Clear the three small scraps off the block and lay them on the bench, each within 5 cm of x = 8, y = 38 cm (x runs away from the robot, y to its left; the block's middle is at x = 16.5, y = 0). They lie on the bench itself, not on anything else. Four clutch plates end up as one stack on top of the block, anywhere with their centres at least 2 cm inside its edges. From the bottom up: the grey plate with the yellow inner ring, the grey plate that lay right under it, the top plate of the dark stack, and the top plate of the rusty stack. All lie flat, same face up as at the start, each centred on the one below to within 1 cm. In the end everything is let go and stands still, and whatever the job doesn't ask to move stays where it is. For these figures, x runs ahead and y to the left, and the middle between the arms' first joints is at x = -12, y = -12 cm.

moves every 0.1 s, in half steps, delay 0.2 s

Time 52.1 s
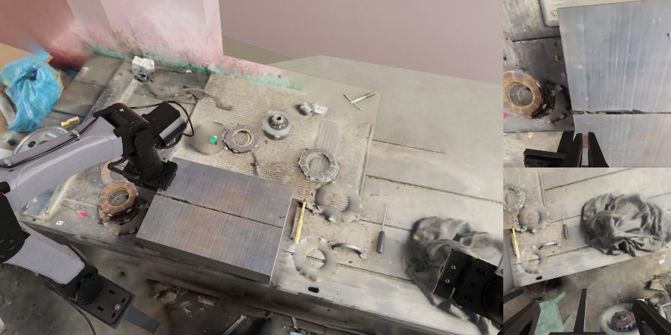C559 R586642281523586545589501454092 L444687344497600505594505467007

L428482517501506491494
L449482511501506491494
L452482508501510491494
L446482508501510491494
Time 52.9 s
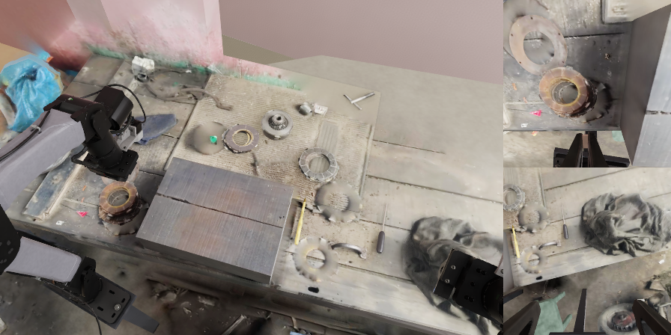C559 R586642281523586545589501454092 L422686350497600505595505471007

L431494516503506490494
L429502521506506492494
L434512523506510492494
L436522524505512490494
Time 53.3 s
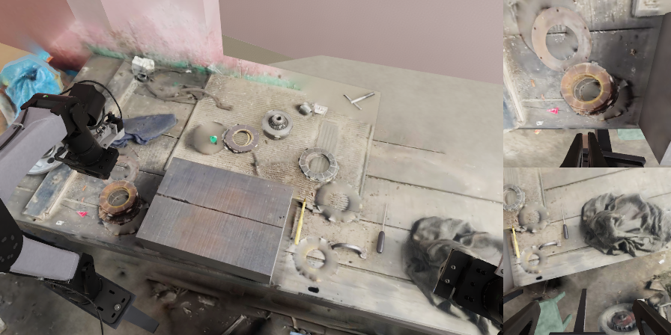C559 R586642281523586545589501454092 L410687351497600504596504472007

L444538528505510490494
L450550528507510491494
L457556530507510491494
L468562530510508492494
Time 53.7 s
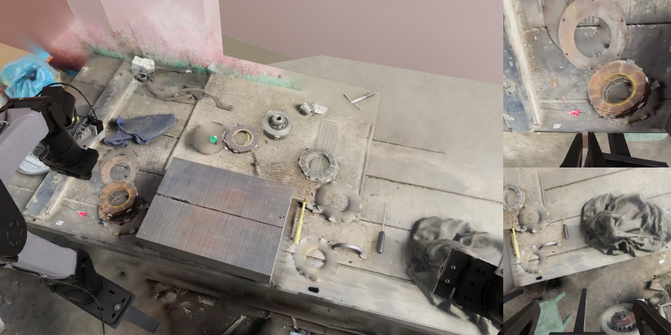C559 R586642281523586545589501454092 L398694353497600502596503472007

L479562531512508492494
L489556529512506492494
L495534529513506493494
L498526530513504493494
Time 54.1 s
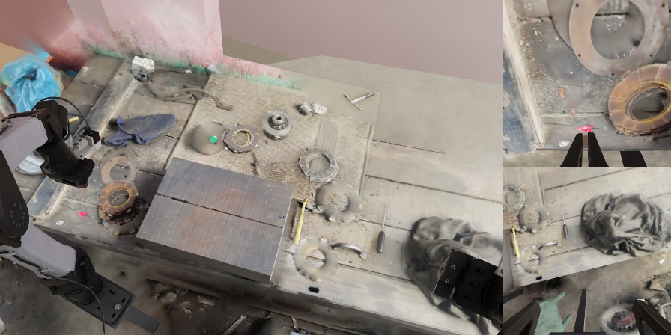C559 R586642281523586545589501454092 L393706353498600501596502471007

L501522527513504493494
L503524520510504492494
L504522518508502493494
L504516518508502493494
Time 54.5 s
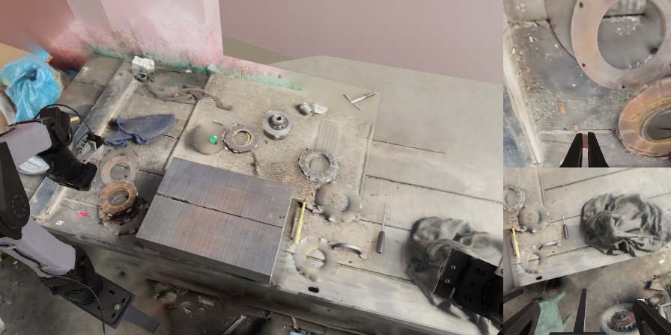C559 R586642281523586545589501454092 L392711355498600503595503470007

L504508518508502493494
L505506515507502491494
L505508515507502491494
L507512513506502492494
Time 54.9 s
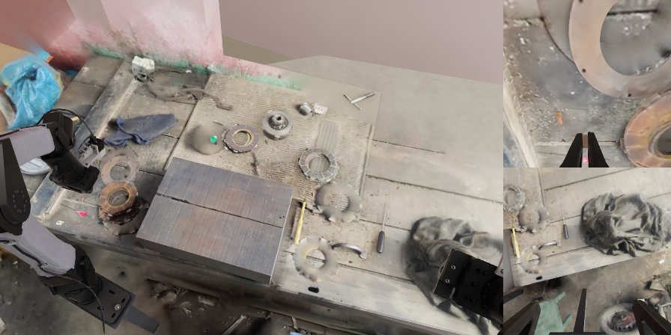C559 R586642281523586545589501454092 L392714355497600504595504470007

L508512510506502492494
L508506512506502492494
L507498513506502492494
L507496514506502492494
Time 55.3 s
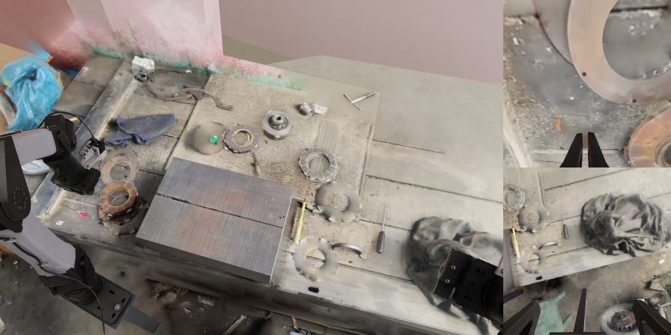C559 R586642281523586545589501454092 L392717355498600504595503470007

L507494513506502492494
L507494513506502492494
L508494512506502492494
L508494510504502492494
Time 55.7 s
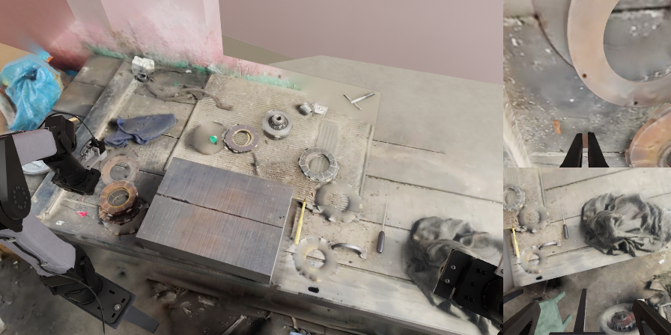C559 R586642281523586545589501454092 L392717356498600505595504470007

L508494510504502492494
L508494510504502492494
L508494510506502492494
L508494510506502492494
L508494510504502492494
L508494510504502492494
L508492510504502492494
L508492512506502492494
L508492512506502492494
L508494512506502492494
L508494510504502492494
L508494510504502492494
L508492510504502492494
L508492512506502492494
L508494512506502492494
L508494512506502492494
L508492510504502492494
L508494510504502492494
L508494510504502492516
L508492512506502492516
L508492512506502492512
L508492512506502492500
L508492512506502492500
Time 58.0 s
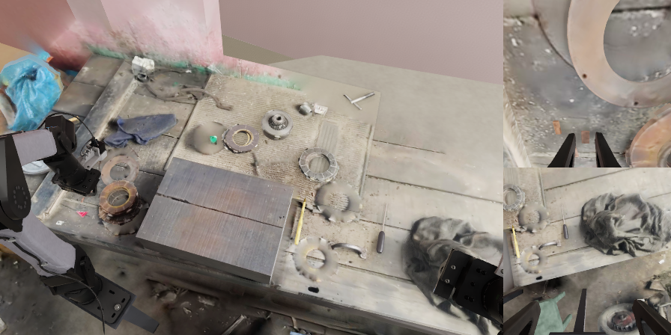C559 R586642281523586545589501454092 L392717355498600504595504470022

L508494510504502492500
L506470511504502492500
L504448511504502494500
L511406513505502496500
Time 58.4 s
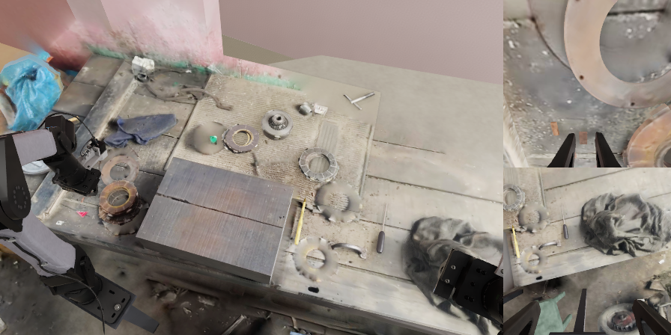C559 R586642281523586545589501454092 L392717356500600505595502470022

L517368517509502497500
L541350520511502496500
L565354516511502494500
L585390506504500492500
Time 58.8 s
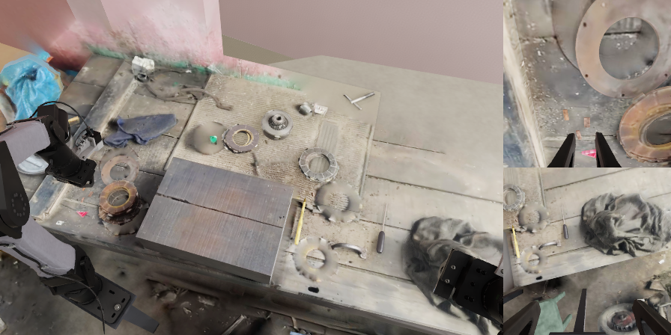C559 R586642281523586545589501454092 L392703360499599511595504470022

L588418503501498491500
L582434505499494492500
L583444513504492492500
L584450522506492494500
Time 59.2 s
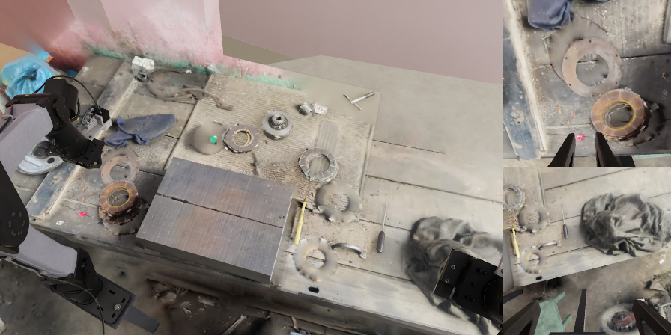C559 R586642281523586545589501454092 L405691363502599513594503466022

L584460523507492495500
L584468528507490495500
L583476532506490498500
L582480535508490497500
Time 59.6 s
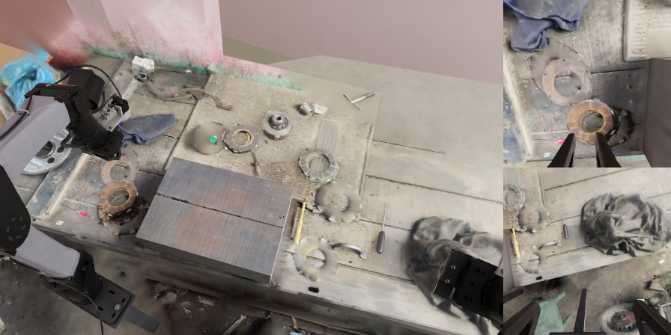C559 R586642281523586545589501454092 L420686366505599516594501465022

L582482539510490499500
L580480542513490500500
L580478548515490499500
L584478553516490498500
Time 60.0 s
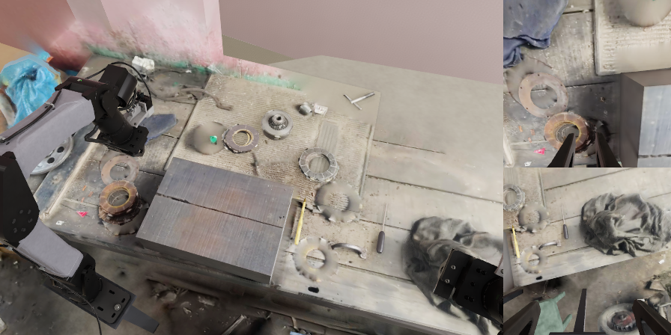C559 R586642281523586545589501454092 L433687368506599515594500465022

L585478555518490498500
L585478555518492498500
L587478554518492498495
L587478554518492498495
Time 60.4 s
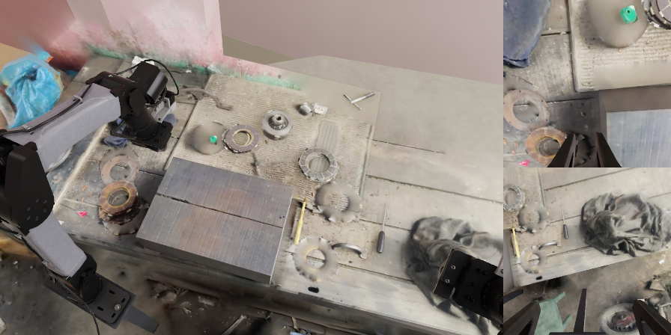C559 R586642281523586545589501454092 L447687373506598518594500466022

L589478554518492498500
L589478554518492498500
L589478554518492498500
L587478550518492496500
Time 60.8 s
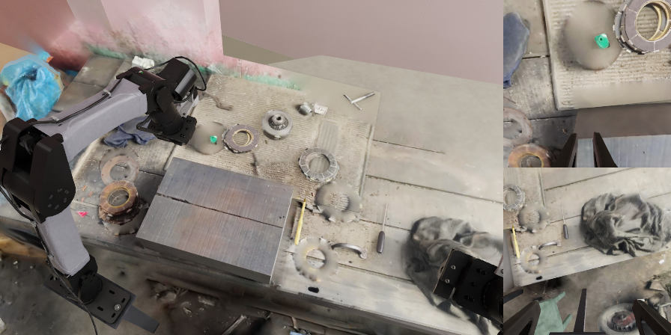C559 R586642281523586545589501454092 L461687379507597522594501466017

L587482548518494496500
L585484544516494498500
L585484544515494499500
L587490542515494499500
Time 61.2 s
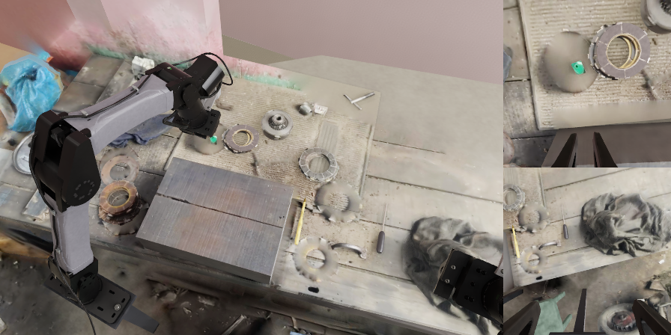C559 R586642281523586545589501454092 L475687385509596527594501466017

L581496537513494500500
L577502532511492502500
L574512531511494502500
L572520530513494502500
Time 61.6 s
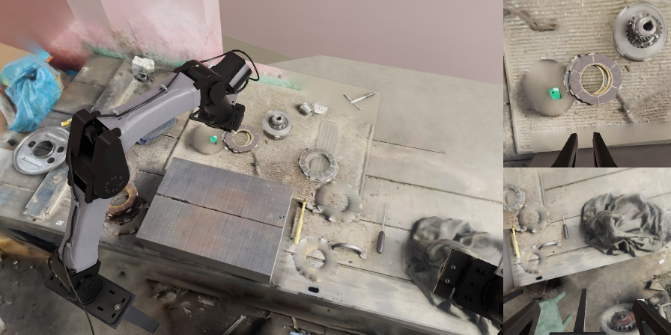C559 R586642281523586545589501454092 L490688391511594532594500466017

L569526527513494502500
L560538526513494502500
L548542523513494502500
L537542521513494500500
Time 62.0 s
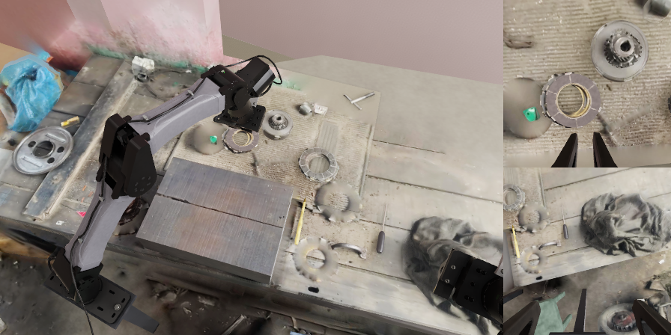C559 R586642281523586545589501454092 L502694395512593536594501466017

L533522527514494497500
L528516526515494495500
L522516522513496495500
L519516519511496496500
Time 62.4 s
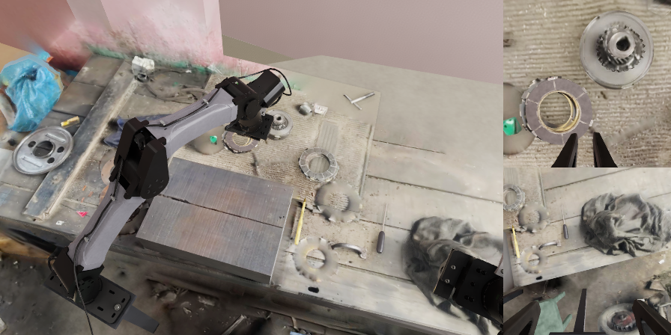C559 R586642281523586545589501454092 L504702395509593535594503467017

L515522514508496499500
L514522510508496499500
L512520509508496499500
L509522507507496502500
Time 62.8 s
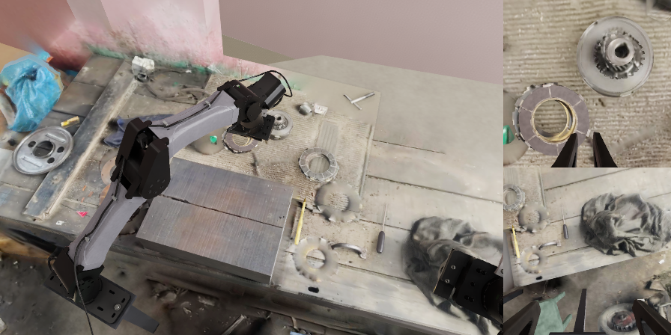C559 R586642281523586545589501454092 L506704397511592537594502467017

L512518509508496499500
L512516511508498499500
L512520509506498500500
L510514509506498500500
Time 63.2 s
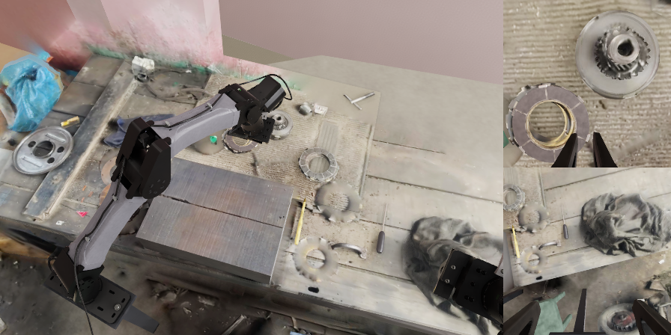C559 R586642281523586545589501454092 L506707396511592537595502467017

L511510507506498500500
L508510506507498502500
L508510506507498502500
L508510506507498502500
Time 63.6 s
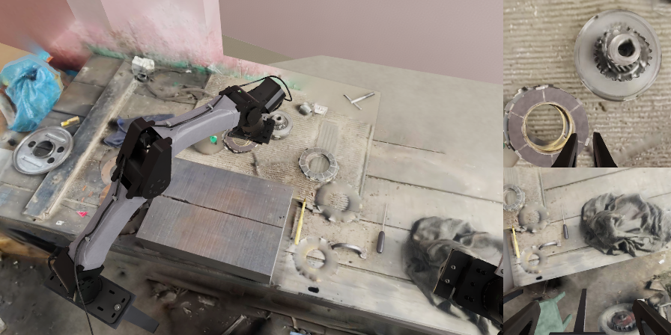C559 R586642281523586545589501454092 L506708397511592538595502467017

L508508506507498502500
L508506506507498502500
L508506506507498502500
L508506506507498502500
